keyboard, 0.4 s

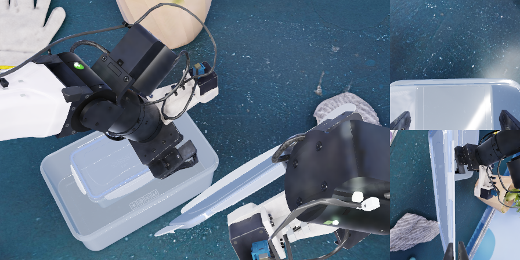R 102 446 220, -34 77 54, -44 -64 63, 1. L -30 645 365, 42 87 25, 50 1 -87, 89. Camera 731, 0 86 50, 100 0 0

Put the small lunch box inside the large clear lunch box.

R> x1 L> f8 s1 x14
